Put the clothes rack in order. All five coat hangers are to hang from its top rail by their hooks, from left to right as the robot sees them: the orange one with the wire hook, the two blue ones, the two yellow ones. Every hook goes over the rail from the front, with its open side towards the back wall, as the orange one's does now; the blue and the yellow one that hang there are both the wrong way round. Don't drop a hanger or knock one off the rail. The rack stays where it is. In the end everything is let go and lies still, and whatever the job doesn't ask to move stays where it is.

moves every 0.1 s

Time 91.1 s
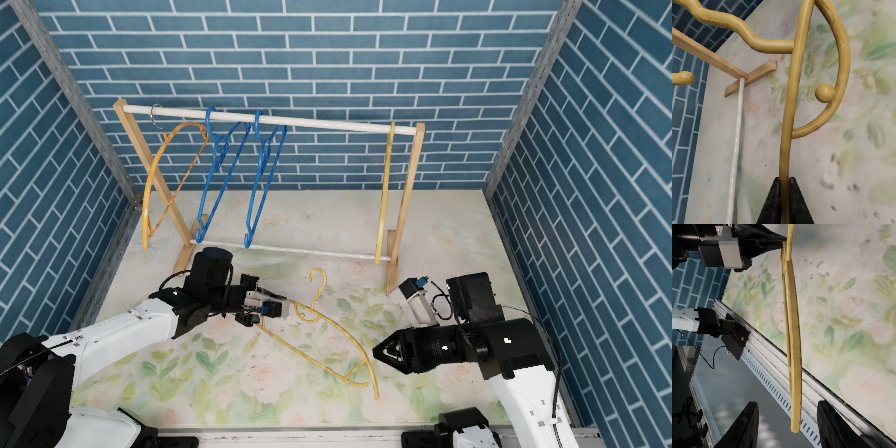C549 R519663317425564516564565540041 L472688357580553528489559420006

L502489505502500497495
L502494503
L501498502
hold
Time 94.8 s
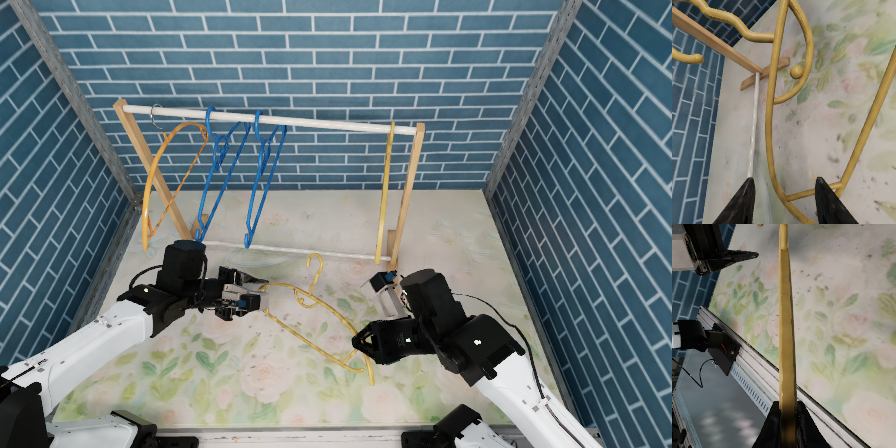C549 R508667323430568521569559541010 L463679357580551532492562422042

R492459537515522489490 L500499490498504499500
R494461538515524489490 L500498491499503499500
R496462538516525489490 L500498491499503499500
R498463538516526488490 L500497493
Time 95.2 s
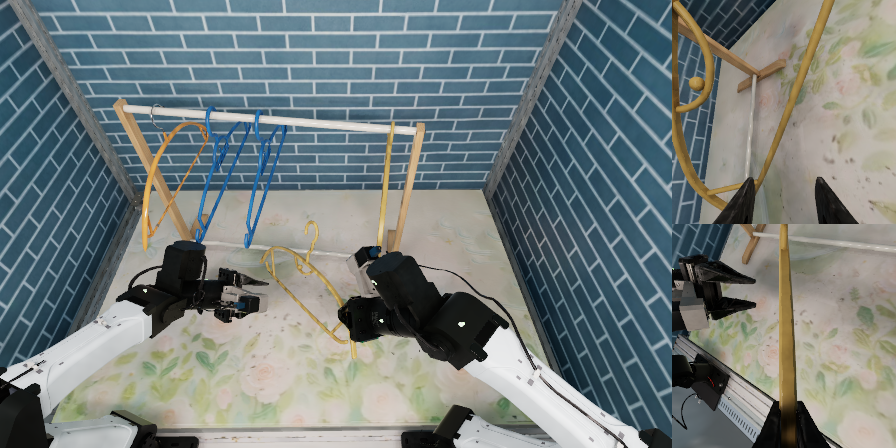C549 R502657332442571539581546537010 L463680356580552530491561421042

R499462536516526488490 L500498495
R500462535517526488490 L500501497
R502464533517526488490 L499502499
R503465532517526488490 L499502500
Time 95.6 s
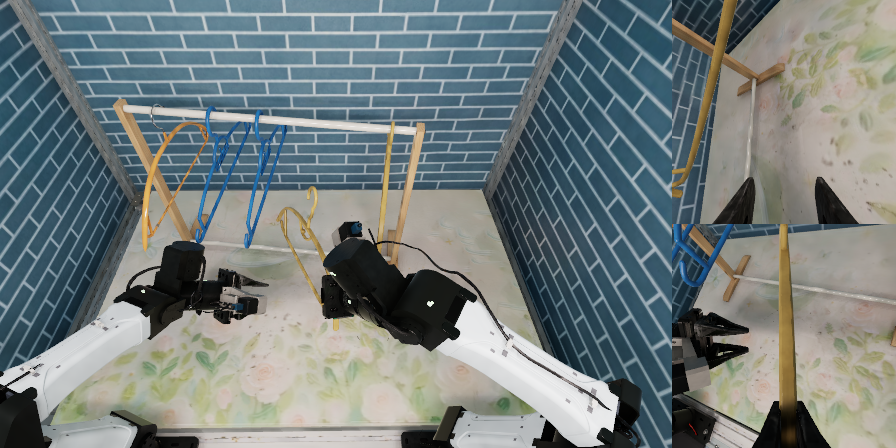C549 R495645342461569561592529525010 L463679355581551529490561421042

R504464531517526487490 L499502500
R505464530518526487490
R507467527517525488490
R511475520514520490490
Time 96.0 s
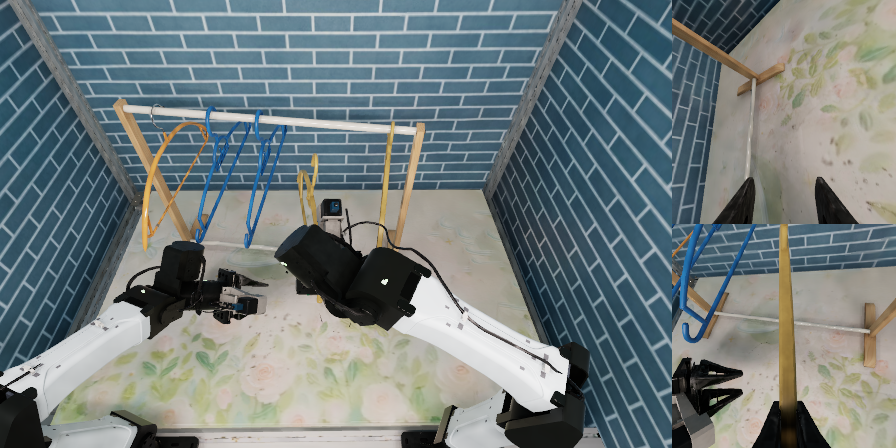C549 R491637350479564574598518512010 L463679355581551529490561421042

R514478517513518490490
R514479514512516491490
R510479513511515492490
R509482512510513492490
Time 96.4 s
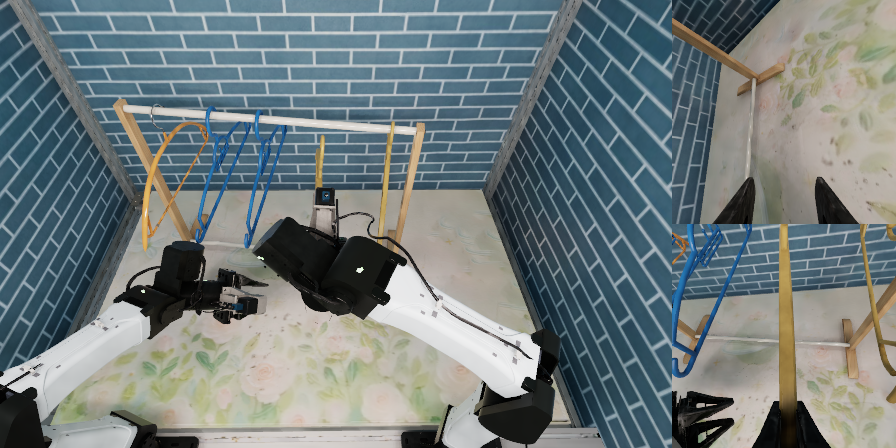C549 R491632356495557582599510499010 L463679355581551529490561421042

R510486508508510493490
R511488506507509494490
R510487506507509494490
R508486507508509494490
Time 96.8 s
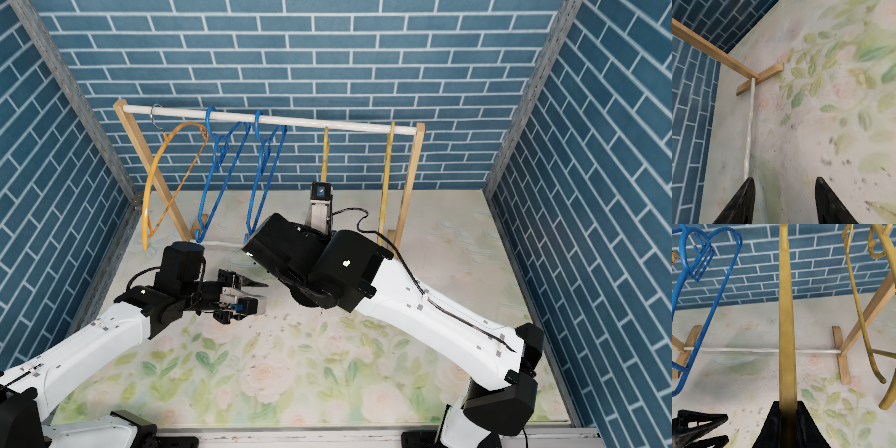C549 R492631358501554584600507494010 L463679355581551529490560421042

R507487507508509494490
R508488506507508494490
R509488504506507495490
R509489502505505496490
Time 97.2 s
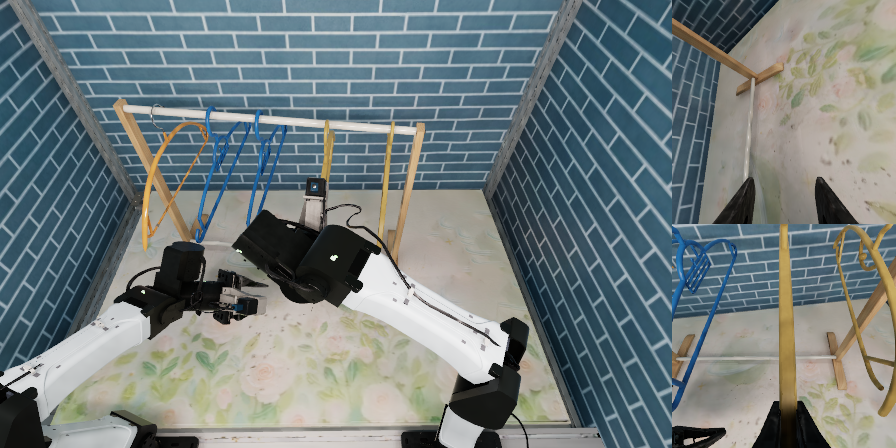C549 R491629360507551586599504490010 L463679355581551529490560421042

R510491500505504496490
R509493500504504496490
R508493500504504497490
R508493500504503497490
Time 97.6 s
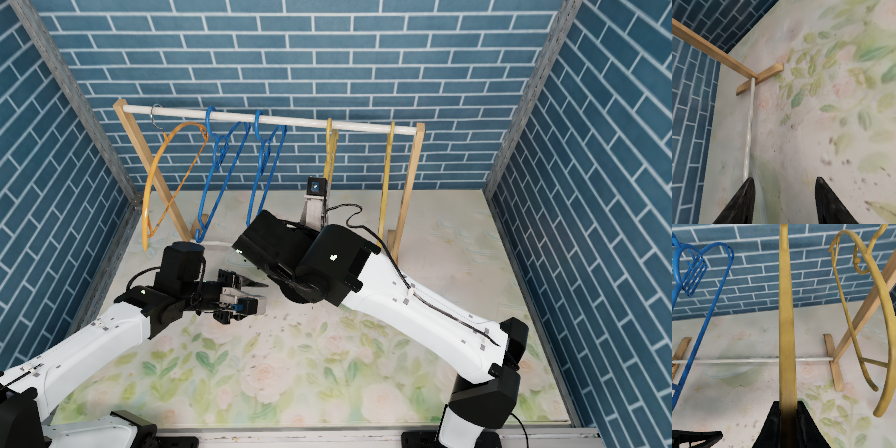C549 R492629360509549586599503488010 L463679355581551529490560421042

R506494500503503497490
R504495500503502498490
R503496500
hold
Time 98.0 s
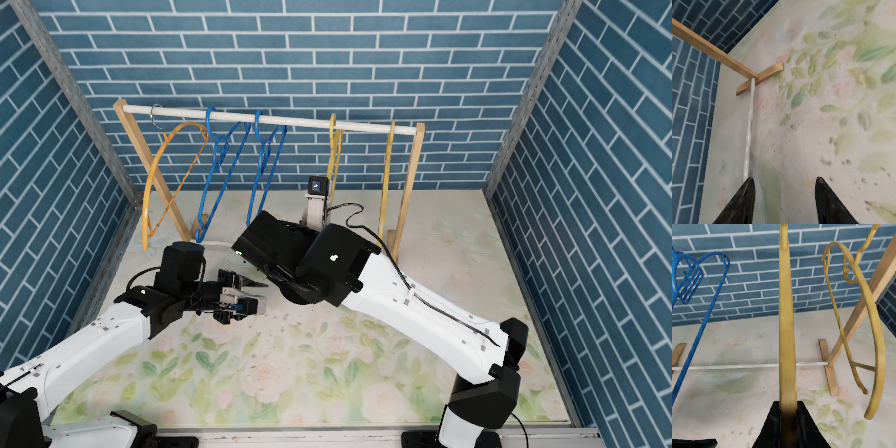C549 R493627360512546588599502486010 L463679355581551529490560421042

hold
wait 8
R499501504
R500500509
R500498518
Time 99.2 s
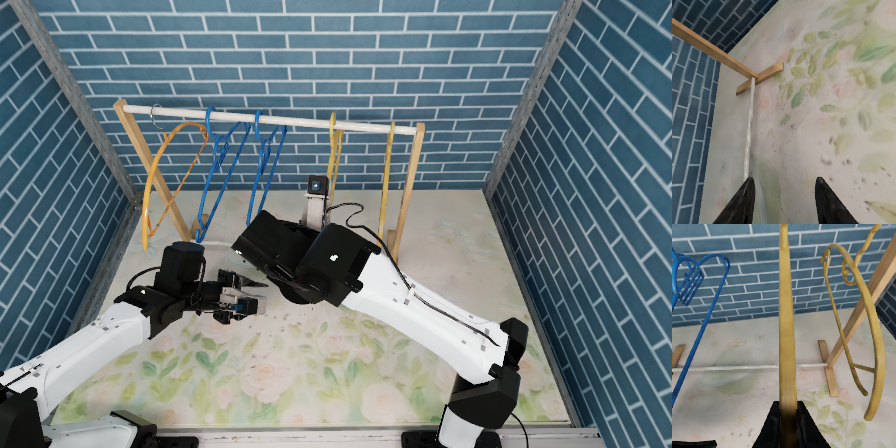C549 R493626361512546588599501486010 L463679355581551529490560421042

R501497525
R501501529
R498505530
R495512525500497501490
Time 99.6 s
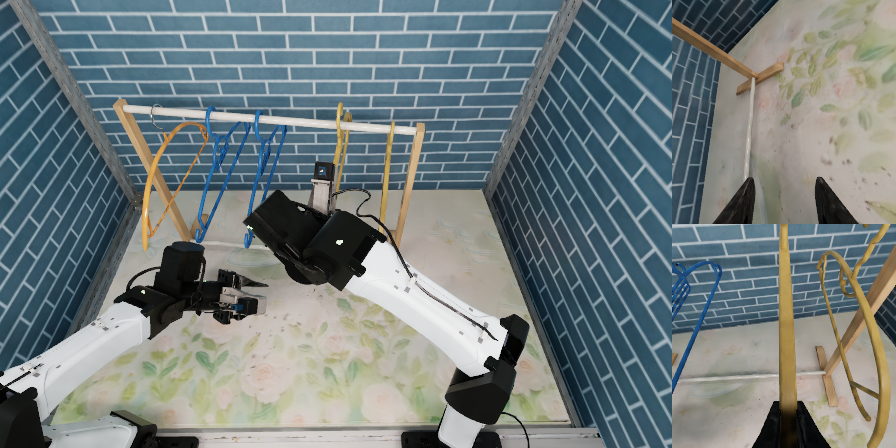C549 R496627369515546588599501483010 L463679355581551529490561421042

R494521521500497501490
R493525515500496502490
R495519511501497504490
R497512506502497506490
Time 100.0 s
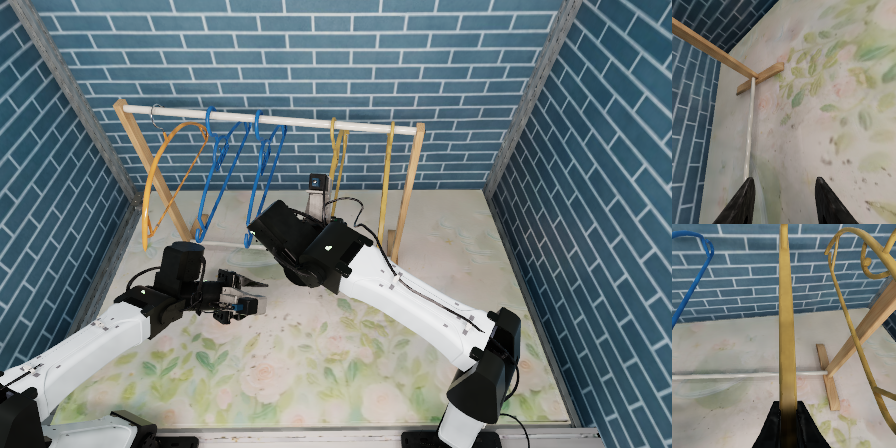C549 R495638373516546587599497484010 L463679355581551529490561421042

R499507504502497506490
R500505502501497505490
R500503501499498503490
R499502500498498502533
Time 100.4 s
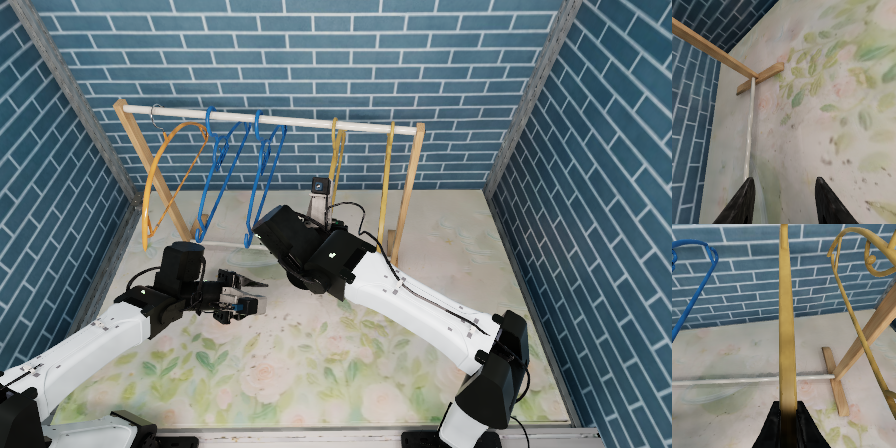C549 R494639374514544589599500485014 L463679355581551529490561421042

R500502500498498502533
R500500497498498502524
R500498494498498502500
R499492485
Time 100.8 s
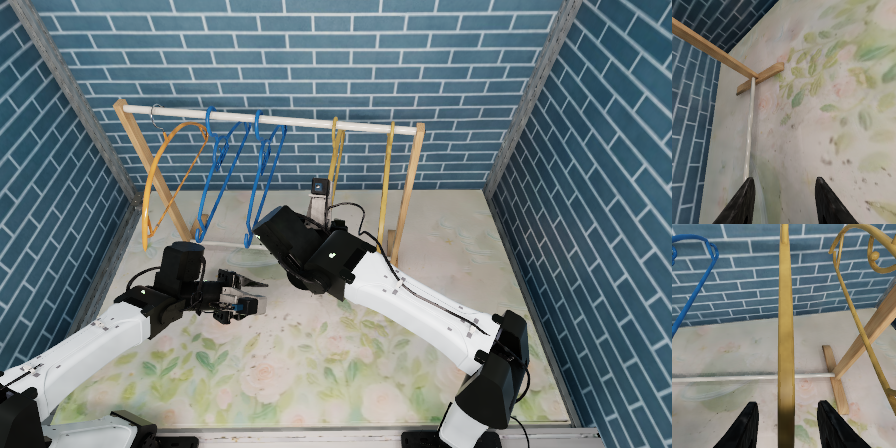C549 R494639374513545588599500485042 L463679355581551529490561421042

R499487477
R498482472
R500478473501500503500
R505478478502502503500
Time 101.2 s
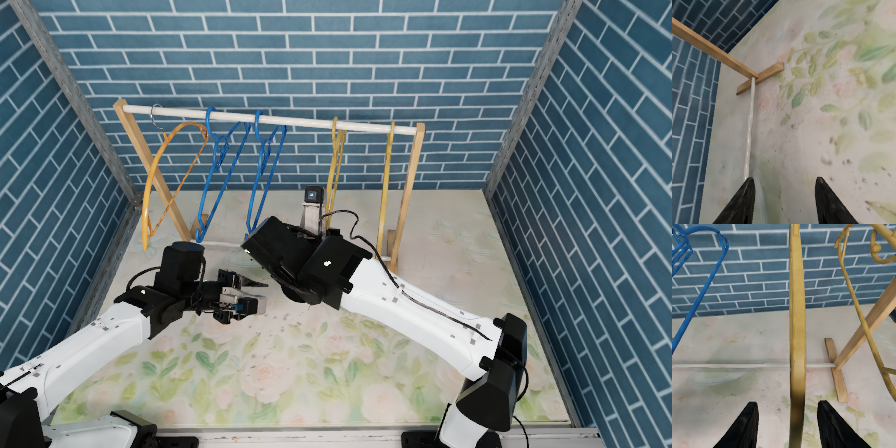C549 R491638367511547588599499488042 L463679355581551529490561421042

R507481482502503502500
R508484488502503501500
R507486490502502501500
R506488491
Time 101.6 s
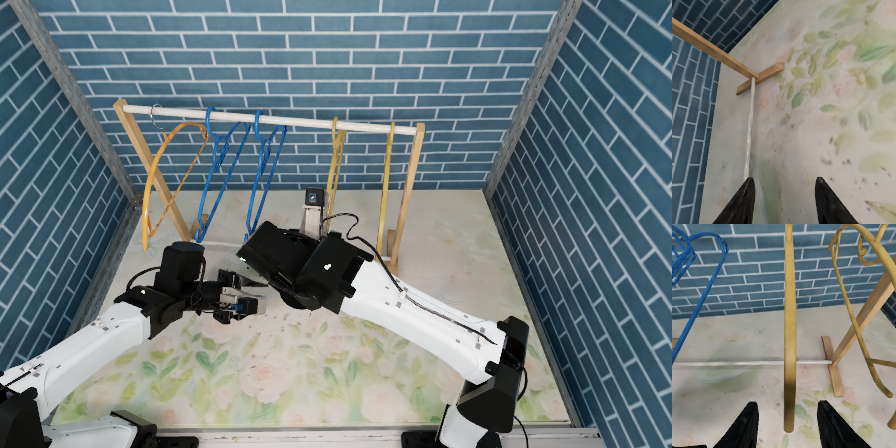C549 R492636362511547587599500487042 L463679355581551529490561421042

R504487490
R503486490
R503485490502502502500
R503488492
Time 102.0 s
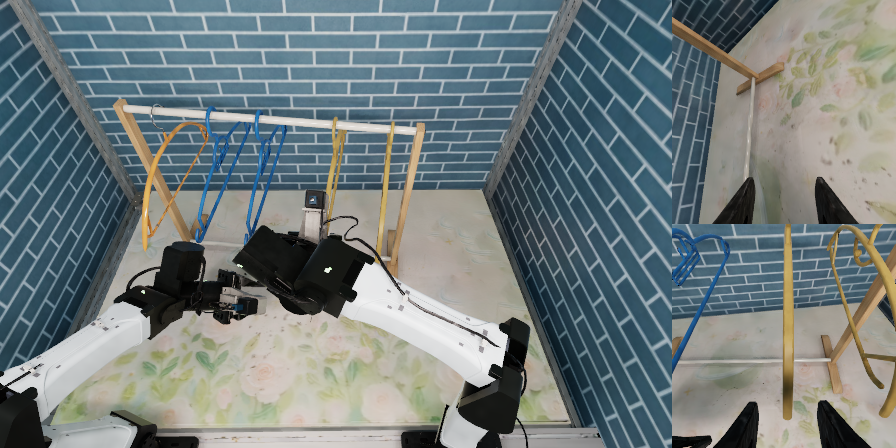C549 R492633359511547588599501487042 L463679355581551529490561421042

R503490494
R503495497
R502497499
R501497500
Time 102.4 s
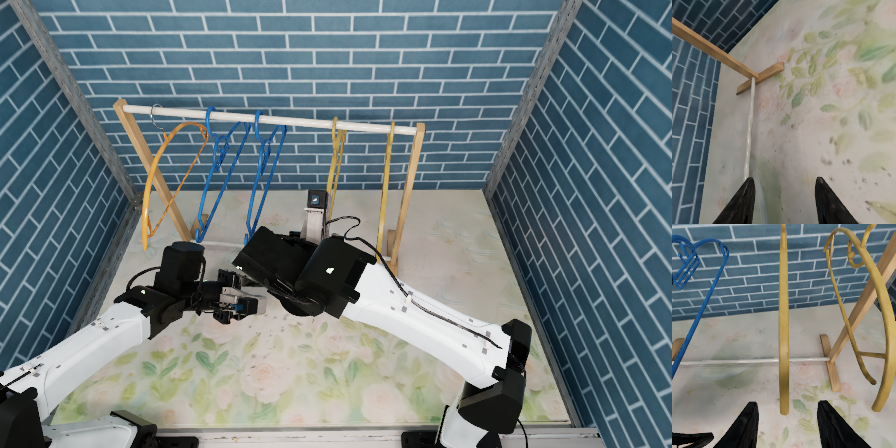C549 R493632358511547588599502486042 L463679355581551529490561421042

R500497500
R500496500
R499497500
R499498500
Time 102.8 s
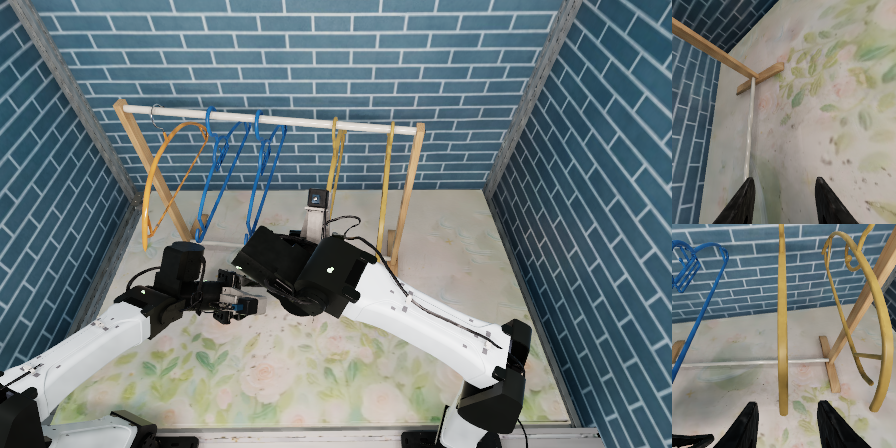C549 R493631358512546588599502486042 L463679355581551529490561421042

hold
hold
hold
hold
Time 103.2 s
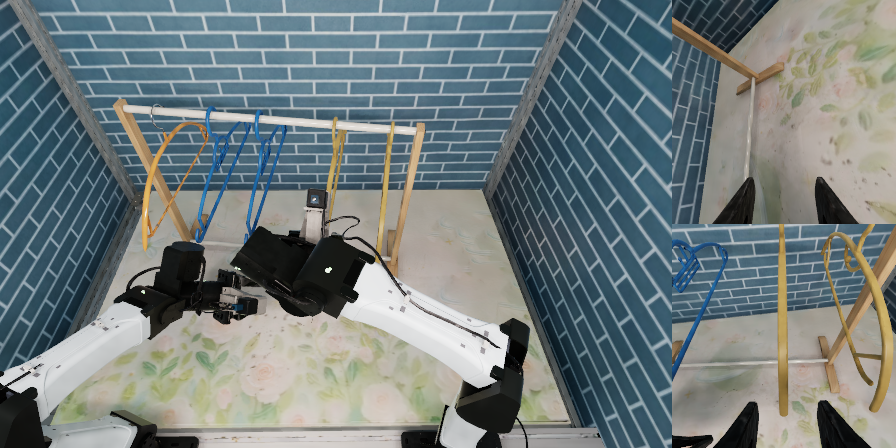C549 R493631358512546588599501485042 L463679355581551529490561421042

hold
hold
hold
hold
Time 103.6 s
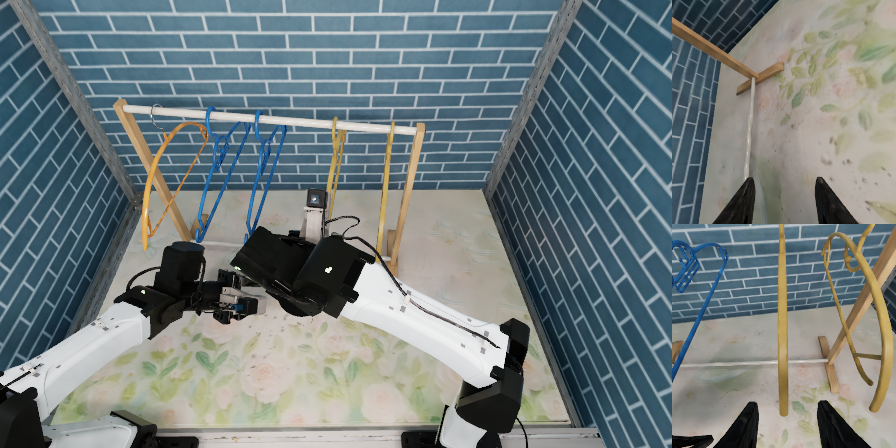C549 R493631358512546588599501486042 L463679355581551529490561421042

hold
hold
hold
hold
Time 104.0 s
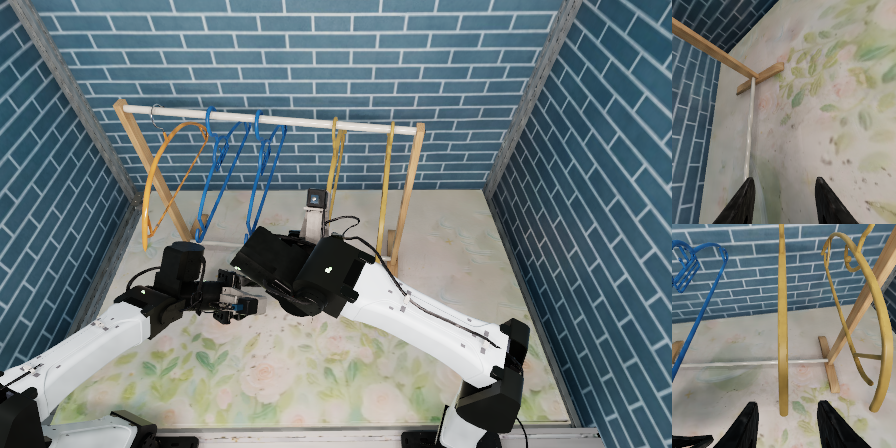C549 R493631358512546588599501486042 L463679355581551529490561421042

hold
hold
hold
hold
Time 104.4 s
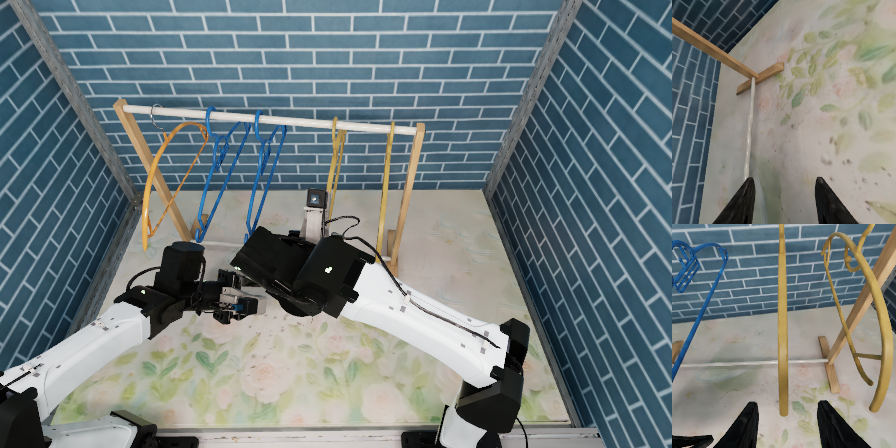C549 R493631358512546588599501486042 L463679355581551529490561421042

done
